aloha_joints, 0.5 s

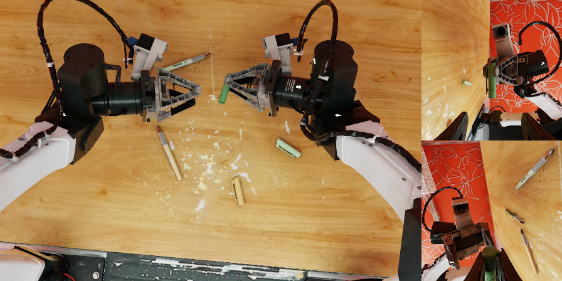R joints 19 110 60 21 -57 70, 385 -19 130, 17 95 -25, -14 -23 -96, 16. L joints -17 100 47 29 60 -67, 347 50 149, 19 -96 -20, 2 -20 98, 63. Camera 157 -4 754, 18 2 -98, 9 -100 0
[-0.292, 1.745, 0.822, 0.498, 1.054, -1.178, 0.68, 0.333, 1.913, 1.048, 0.363, -0.999, 1.228, 0.17]

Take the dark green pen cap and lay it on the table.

[-0.322, 1.780, 0.850, 0.580, 1.042, -1.226, 0.67, 0.360, 1.913, 1.054, 0.492, -1.010, 1.277, 0.00]
